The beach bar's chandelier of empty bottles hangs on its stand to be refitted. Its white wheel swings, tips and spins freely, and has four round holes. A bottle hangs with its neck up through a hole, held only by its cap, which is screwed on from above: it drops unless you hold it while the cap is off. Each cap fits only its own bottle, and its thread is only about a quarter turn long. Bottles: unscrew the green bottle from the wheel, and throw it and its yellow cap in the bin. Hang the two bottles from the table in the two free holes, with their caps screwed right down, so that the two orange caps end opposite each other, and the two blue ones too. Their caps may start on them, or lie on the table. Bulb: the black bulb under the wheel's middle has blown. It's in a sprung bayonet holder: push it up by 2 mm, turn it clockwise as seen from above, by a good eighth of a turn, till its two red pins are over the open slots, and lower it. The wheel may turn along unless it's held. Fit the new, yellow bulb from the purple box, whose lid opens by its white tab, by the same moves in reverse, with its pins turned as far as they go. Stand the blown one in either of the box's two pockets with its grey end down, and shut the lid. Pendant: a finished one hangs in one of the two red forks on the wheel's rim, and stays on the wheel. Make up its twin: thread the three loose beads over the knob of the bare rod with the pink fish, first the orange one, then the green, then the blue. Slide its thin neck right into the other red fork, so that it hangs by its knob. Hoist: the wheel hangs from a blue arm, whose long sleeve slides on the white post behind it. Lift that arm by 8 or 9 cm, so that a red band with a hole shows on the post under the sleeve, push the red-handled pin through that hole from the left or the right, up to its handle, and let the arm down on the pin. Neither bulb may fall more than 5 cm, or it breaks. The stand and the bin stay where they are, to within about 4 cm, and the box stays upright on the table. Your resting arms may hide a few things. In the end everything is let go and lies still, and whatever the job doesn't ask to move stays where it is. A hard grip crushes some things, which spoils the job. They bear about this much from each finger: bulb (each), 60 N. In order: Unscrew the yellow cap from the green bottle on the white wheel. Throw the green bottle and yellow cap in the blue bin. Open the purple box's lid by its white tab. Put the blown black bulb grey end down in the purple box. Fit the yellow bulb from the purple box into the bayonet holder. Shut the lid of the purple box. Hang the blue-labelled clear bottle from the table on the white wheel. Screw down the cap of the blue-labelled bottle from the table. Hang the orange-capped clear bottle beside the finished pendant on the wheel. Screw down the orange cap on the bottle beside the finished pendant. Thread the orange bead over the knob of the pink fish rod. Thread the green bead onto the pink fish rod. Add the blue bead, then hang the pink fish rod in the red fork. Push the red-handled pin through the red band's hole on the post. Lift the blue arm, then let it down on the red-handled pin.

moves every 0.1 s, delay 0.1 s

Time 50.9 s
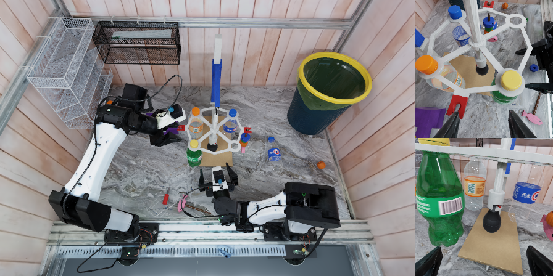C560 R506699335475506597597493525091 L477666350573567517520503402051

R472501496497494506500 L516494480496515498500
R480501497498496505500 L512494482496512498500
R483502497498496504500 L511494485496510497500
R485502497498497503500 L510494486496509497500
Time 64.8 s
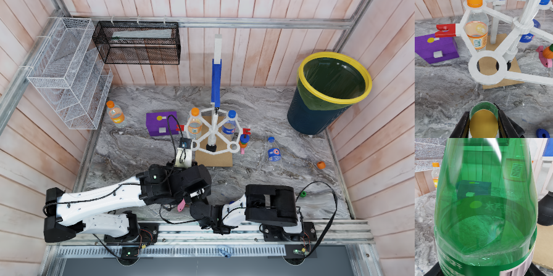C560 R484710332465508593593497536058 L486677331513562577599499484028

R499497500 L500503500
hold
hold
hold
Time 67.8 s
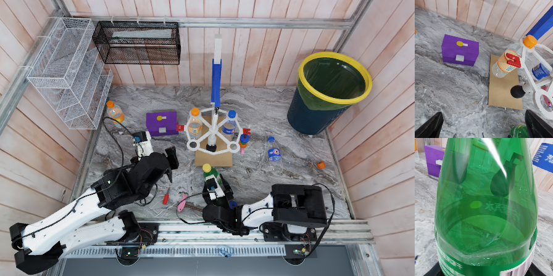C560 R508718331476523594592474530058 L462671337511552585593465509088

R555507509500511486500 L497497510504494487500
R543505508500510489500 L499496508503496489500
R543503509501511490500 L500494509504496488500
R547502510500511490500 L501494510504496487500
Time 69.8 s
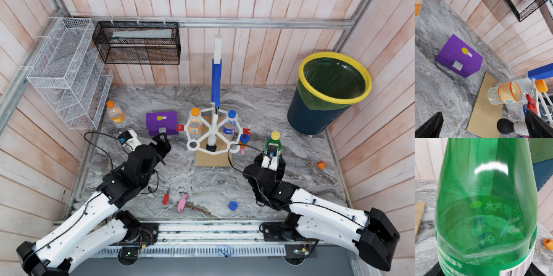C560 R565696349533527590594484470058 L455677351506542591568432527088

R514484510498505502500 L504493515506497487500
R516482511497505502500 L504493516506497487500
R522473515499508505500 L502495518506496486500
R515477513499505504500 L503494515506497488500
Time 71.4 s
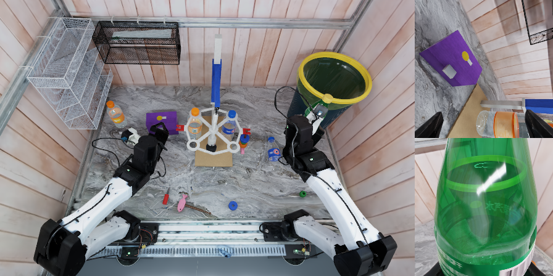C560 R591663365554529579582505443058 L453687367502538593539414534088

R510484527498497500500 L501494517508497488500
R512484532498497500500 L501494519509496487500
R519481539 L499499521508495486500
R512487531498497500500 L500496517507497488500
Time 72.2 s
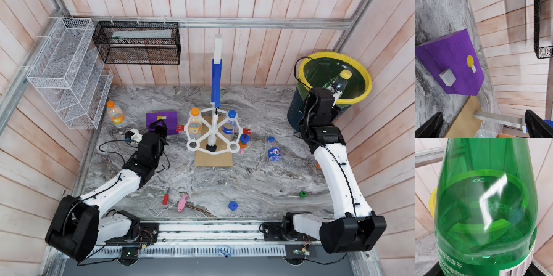C560 R604653380556532577580505440058 L451695375499536593523409535088

R513500535497494499500 L499497516509496489500
R515503536497494499500 L499496518510495488500
R523503543497495499500 L497503520510493488500
R516502536498495500500 L497501515509495490500
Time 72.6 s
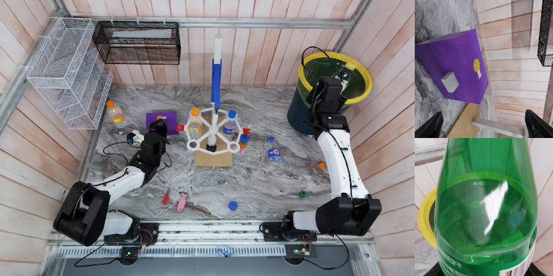C560 R610653389555535576580503440058 L451701379497535594515408535088

R514504536498494500500 L496498514510494490500
R515506536498493500500 L495495514511493490500
R518507537497494500500 L495498514510492490500
R517508534497495499500 L495499512509493491500
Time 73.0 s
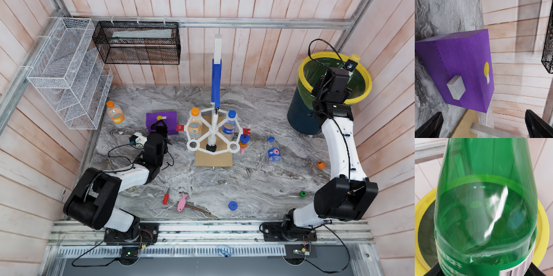C560 R617655398554538575581502441058 L450706382495534594508406534088

R508505526499495499500 L495492510509494493500
R506503522499495499500 L496490509509495494500
R507501520500495499500 L496491508509495494500
R509500521500496499500 L496493507508495495500
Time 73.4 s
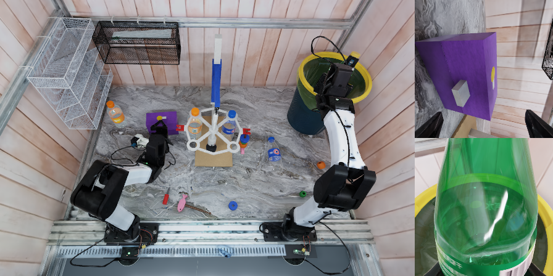C560 R620657403552540575582501443058 L450709384493532595503405532088

R508503520500497499500 L496494506507496495500
R506504519499497500500 L497493506507496496500
R506504518499497500500 L497493506507496496500
R507503517499497499500 L497494505506496496500
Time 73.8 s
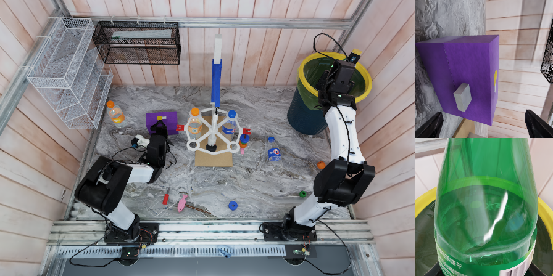C560 R622657407552541575582500443058 L449710385491530595501405530088

R508504516499497499500 L498493505506497496500
R506505514499497499500 L499492505506498496500
R503504513500497500500 L499492504506498496500
R502503511500497500500 L499491504505498497500
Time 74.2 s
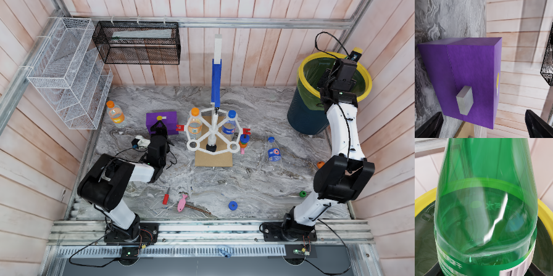C560 R624658408551542575583500444058 L448711385489529595499404529088

R501501511501497499500 L499490503505498497500
R502501511 L499491503505498497500
R502502511 L499491503505499497500
R502501509 L500492503504499498500
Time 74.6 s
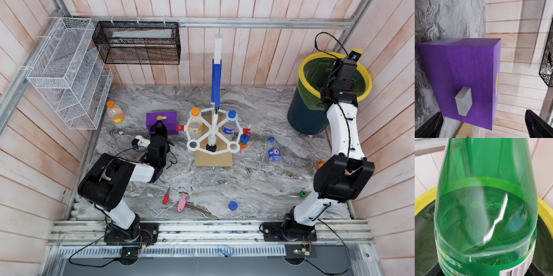C560 R624659409550542575583499445058 L448711385489528595498404528088

R501498507 L500495502503499499500
R500494504 L500498501
R500493502
R500496501
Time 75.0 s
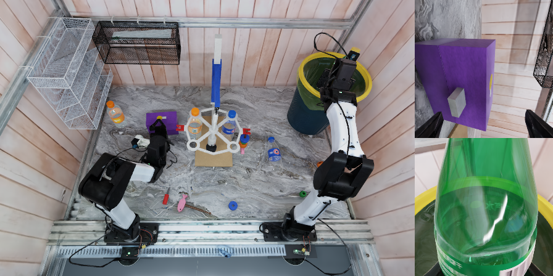C560 R624659411549542576584499446058 L448709386488525596496403525088

hold
hold
hold
hold
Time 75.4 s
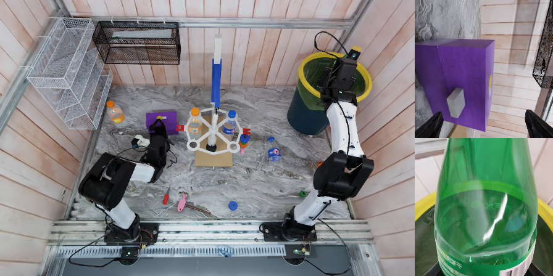C560 R624658411550540577584499446058 L448709386488525596496403525088

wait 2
R500501499499500501527
R500501499499500501527
R500501499499500500517
hold
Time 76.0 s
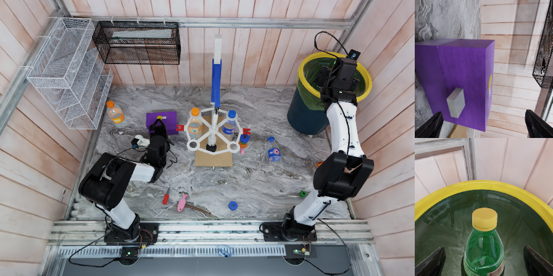C560 R624658411550540577584499446084 L448709386488525596496403525088

hold
hold
R491498496497495500494 L500504506
R482495493495491500494 L500507512
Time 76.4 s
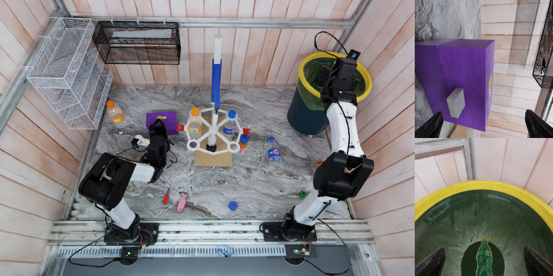C560 R624658411549540577584499446083 L448709386488525596496403525088

R469491488493484499488 L501503517
R459485484492479499488 L502493520
R452481479491475498488 L502478519501501498500
R447480478492473498493 L502472516498502498500
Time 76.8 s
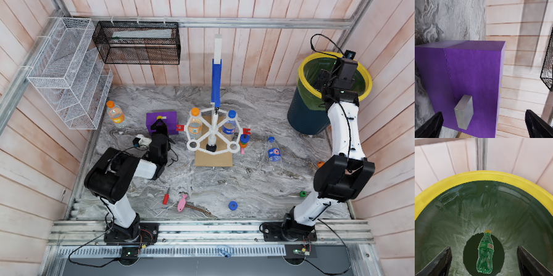C560 R619658409539547579590496457068 L448712389487527595497404527088

R447487476491471498500 L501472515493502498500
R448495475490471497500 L499470515492502498500
R449500475489471497500 L499473517490502498500
R448501474490471497500 L499477517489502498500
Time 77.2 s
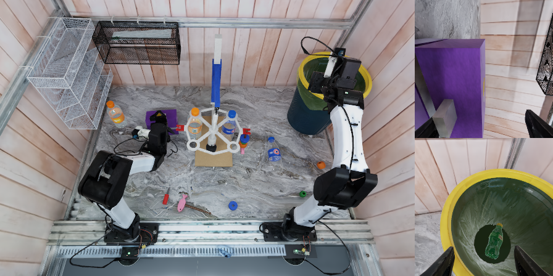C560 R606654404520553583598491482063 L448704395487531594496405531088

R448500472491470497500 L499480517489502498500
R449500470492470498500 L498480517489501498500
R450501469492470498500 L498482519490501497500
R450502469493470498500 L498484521490501497500
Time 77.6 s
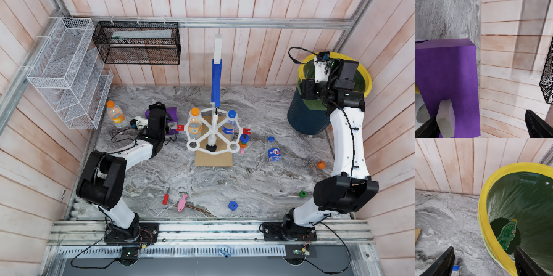C560 R593655397500560580599488509063 L447699402487540591495408540088

R450504468493470498500 L498492523489502497500
R451506467493470498500 L498497522488502498500
R452507465493469499500 L498500522488502498500
R453508464494469499500 L498501522488502498500
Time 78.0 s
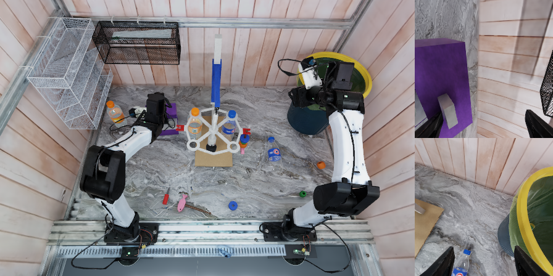C560 R580656390480565573593488536063 L446695410488548587494412547088

R453508463494469499500 L497503522488501498500
R453509462494469500500 L497505522488501497500
R455511461494469500500 L497507521488501497500
R457513461494469501500 L497508520488501497500
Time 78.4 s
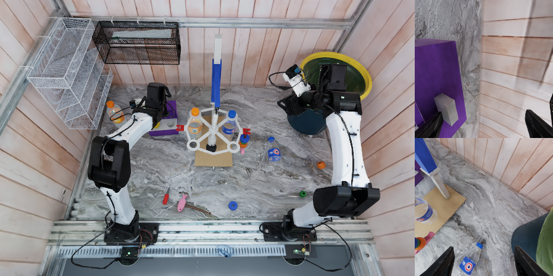C560 R569658383463569562579488560063 L445696419488556582493417556088

R458515460493469501500 L498506512491501498500
R458517459493469501500 L499504503494501498500
R459521458492469502500 L500493489496501498500
R461523460491470502500 L501483483497501498500
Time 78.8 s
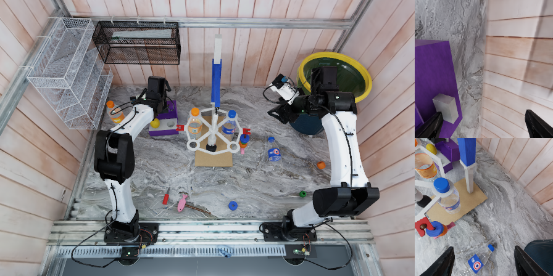C560 R558661375449571548559488580063 L445698424489562578493422562088

R471521466491477502500 L501481484
R474520469491479502500 L502473481
R478522472490482502500 L502470481
R478523473489483502500 L502472480
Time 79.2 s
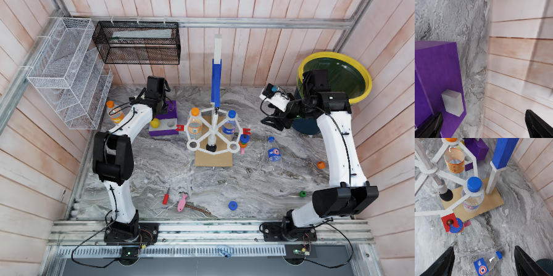C560 R551663369441572536541488591063 L444696421489564576493423563088

R480523475489484502500 L502477481
R484520479489488502500 L503484483
R486519480489490502500 L503490486
R487518480489490502500 L503492488
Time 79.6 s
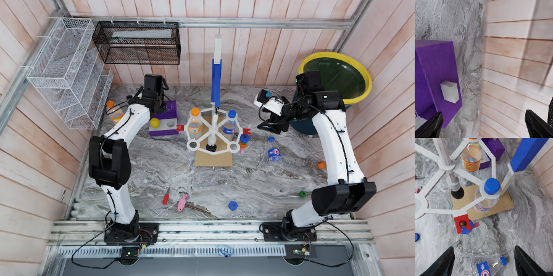C560 R547666366438573527530490595063 L444691418489563577492422562088

R486517479490490503500 L502492490
R486518479489490503500 L502490491
R486517479489491503500 L502490491
R487516480489492502500 L502490492
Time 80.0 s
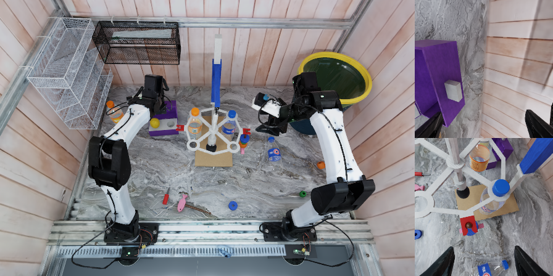C560 R545667364436574523523490597063 L444691417489564576492423563088

R489515482489494502500 L502493495
R492514483490495502500 L502499498
R493513485490496503500 L501503499
R493513485490496503500 L501504500
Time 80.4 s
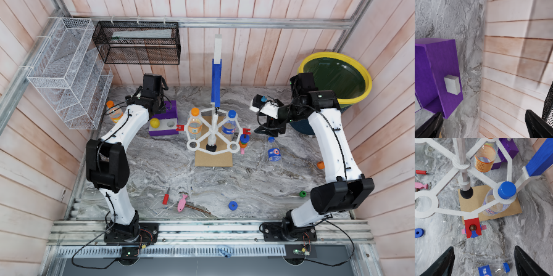C560 R544668363436574520520491598063 L445688416490563577492423563088

R493513485490497503500 L501503500
R494510487491497502500
R496506491494498501500
R498502495497499501500
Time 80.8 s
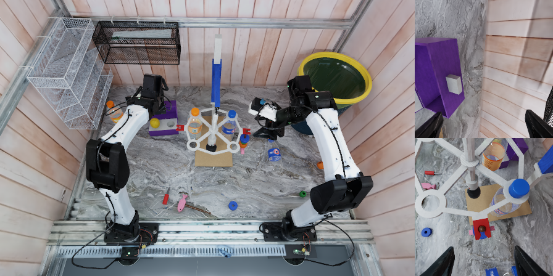C560 R542671360434574513518498598063 L445689415490564576492423563088

R499500498
hold
hold
hold
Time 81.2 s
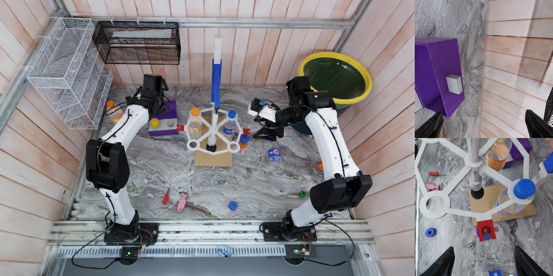C560 R542671360433574511517500599063 L445689415490564576492423563088

R499501500500501499494 L498495489503500504494
R497503500501501499494 L495490477506500509494
R497504501501501499488 L493484465510501513488
R498503503502501500488 L491471463515501516488
R499499505503502500488 L490467468517500516488
